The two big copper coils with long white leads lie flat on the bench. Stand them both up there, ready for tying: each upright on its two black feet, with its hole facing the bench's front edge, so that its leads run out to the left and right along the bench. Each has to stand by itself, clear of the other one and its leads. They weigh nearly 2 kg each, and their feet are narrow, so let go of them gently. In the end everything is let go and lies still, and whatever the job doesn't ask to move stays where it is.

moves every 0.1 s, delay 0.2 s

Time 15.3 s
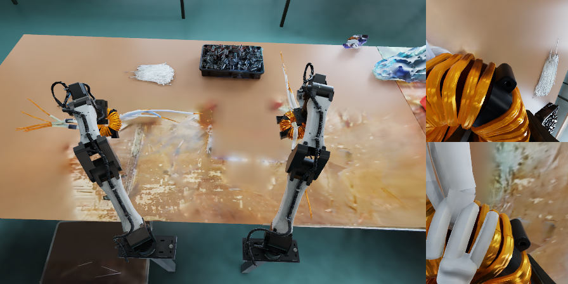C557 R603704409524594526594471517052 L385714427499580560500440580051

R528512521499490481490 L492499522513505507490
R528509521500490480490 L493509519509505506490
R530506523502490480490 L493519516506505504490
R532504526504489478490 L494528513503504503490
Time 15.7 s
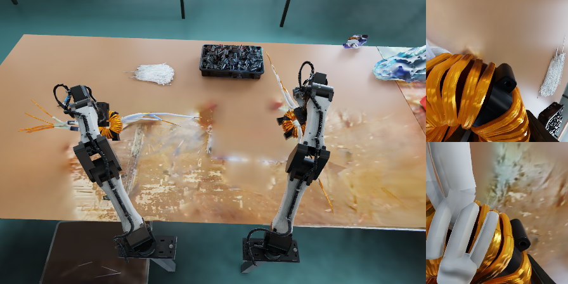C557 R604704411525592530589466530052 L386718425500582557499443582051

R533499527505488477490 L495540508501504502490
R533492528507488477490 L497552501498503500490
R532484528509488477490 L498559497496503499490
R534478530512486475490 L495542500504503500490
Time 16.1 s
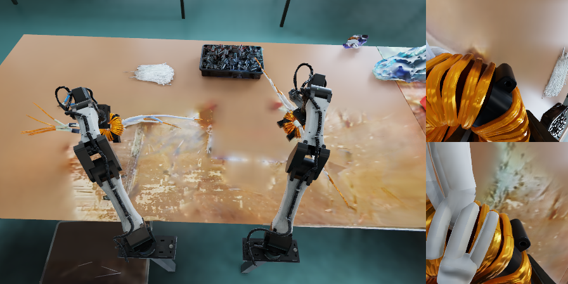C557 R605707415526591533580460545052 L387723423502584554499446584051

R536474532514484474490 L492522505513503502490
R535468532516482474490 L489501506524503503490
R535458533518480473490 L489495503530503503490
R533448535521479472490 L489493500533503502490
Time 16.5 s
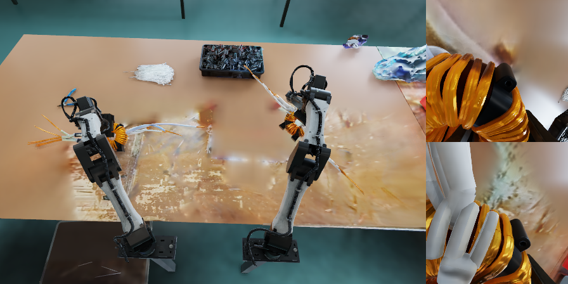C557 R608710420525588541564453561052 L388729418504583555497445583051

R531441537523478472490 L489492498535503501490
R529439537525478472490 L489494496536502500490
R527439537525478472490 L490495495536502500490
R525445535524477473490 L492497494536503500490
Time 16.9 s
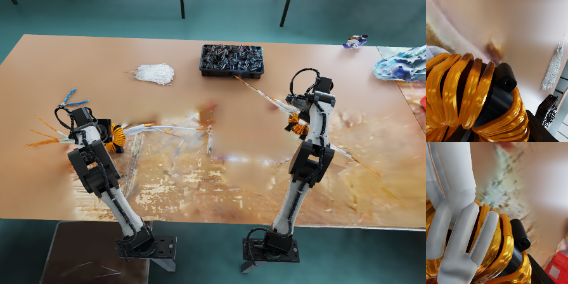C557 R610707424521583551546445570052 L387725413503569572497428569051

R524449535524476474490 L493499492536503501490
R521457534523476475490 L495501489537504501490
R519463533522476476490 L498503485537504502490
R517471533521479478490 L500505481536504501490
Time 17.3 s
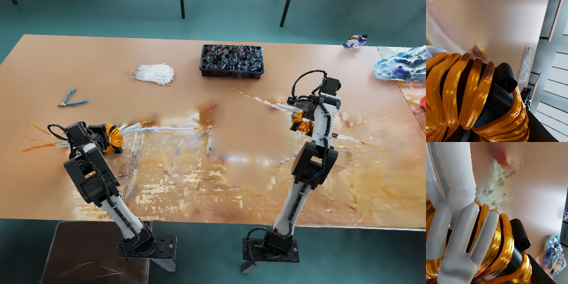C557 R611705427510579561520438576052 L384720409501543590495410543051

R516478533521482480490 L502507478536504501490
R516485533519487482490 L504509477535504502490
R517492532518491484490 L505511476535504502490
R517502527514495487490 L508512477530504503490
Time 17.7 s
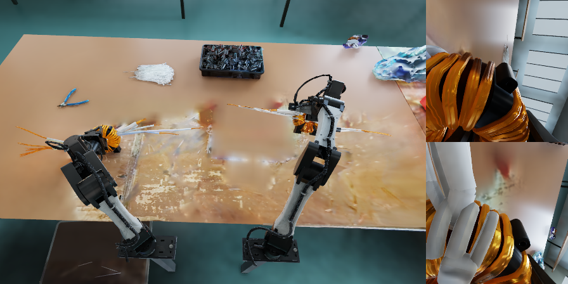C557 R610708427502577564504436577052 L382718405500522597494403522051

R518513524510498489490 L510513477525504502490
R519523520507500491490 L512514478521504502490
R520520521507501491490 L514514481515503502490
R519530518504502493490 L514515484510502502490
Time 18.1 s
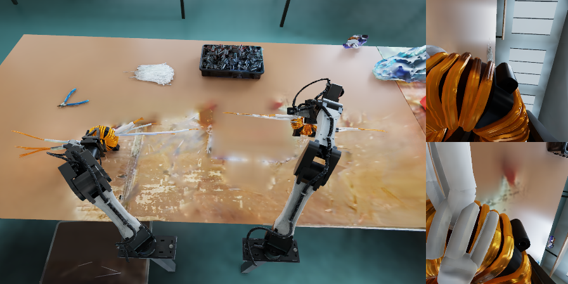C557 R609711427500578563501437578052 L381717403501505600495400505051

R518541514501502494490 L515515486507502502490
R516554510497502496490 L515515487506502502490
R516554510497502496490 L515515487506502502490
R515560504495503497490 L515515487506502503490
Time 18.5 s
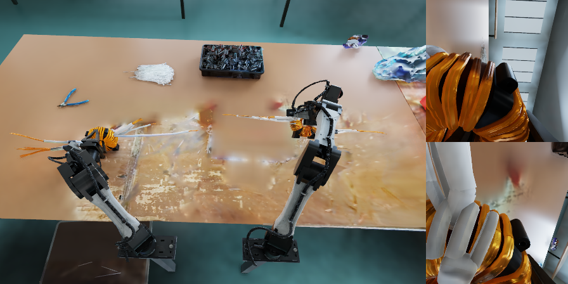C557 R609716426498580560502440580052 L381717402501501600495400501051

R513563498494503497490 L514515488505502502490
R512560496495503497490 L512513491503502501490
R515544498503503495490 L510512493
R518527502512503493490 L508511495
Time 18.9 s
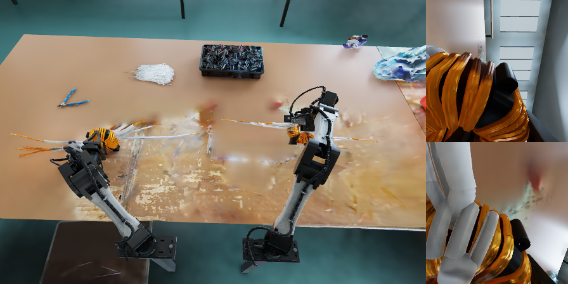C557 R607726422495585552504448585052 L382717400502496600500400496051

R519508503522503491490 L506510496499502497490
R519495499528503491490 L505510498499502497490
R519494496531503492490 L504509498498502497490
R519493495533504493490 L503509499497501498490
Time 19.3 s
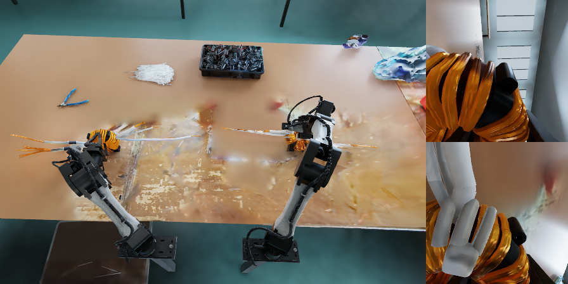C557 R606730418495580560504440580051 L383718399502494600501400494051

R518494495534504493490 L502509499497500497490
R516495494535504494490 L501509500497500497490
R515497493535504494490 L501509500497500497490
R514498491536504494490 L500509501497500497490
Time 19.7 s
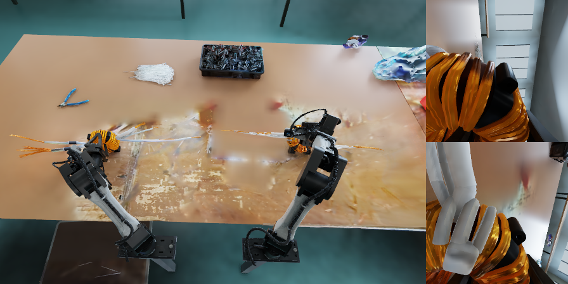C557 R607725412497562578503422562051 L383718398502493600501400493051

R512500489536504494490 L500509501497500497490
R510501486536504495490 L500509501497500497490
R507504487529504496490 L500509501497500497490
R506506485528504496490 L500508501497500497490
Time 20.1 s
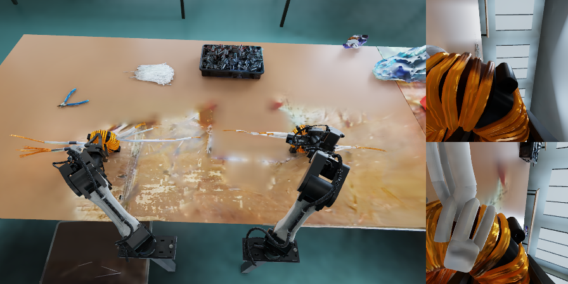C557 R610722409498540592503408540051 L384718398502493600501400493051

R505507486527504497490 L500508501497500498490
R505508487525504497490 L500508501497500498490
R504509488522504497490 L500508501497500498490
R502510486520505497490 L500508501497500498490
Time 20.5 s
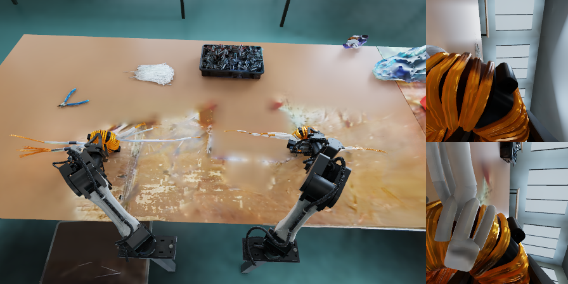C557 R610720406498523597503403523051 L384718398503493600501400493051

R501511485519505498490 L500508501497500498490
R501511484519506498490 L500508501497500498490
R501512485516506499490 L500507501497500498490
R501512484514506499490 L500507501497500498490
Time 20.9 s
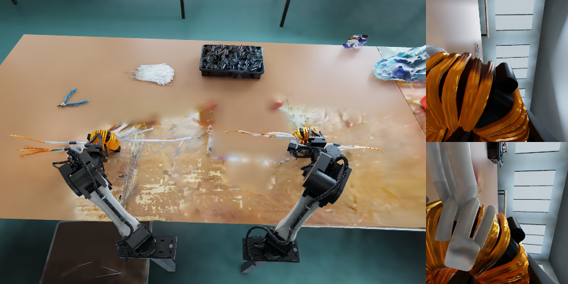C557 R611720405497511599502401511051 L384718398503493600501400493051

R500512483513506500490 L500507500497500498490
R500512484511507500490 L500506500
R500512485510507500490 L500506500
R500512486508508500490 L500506500
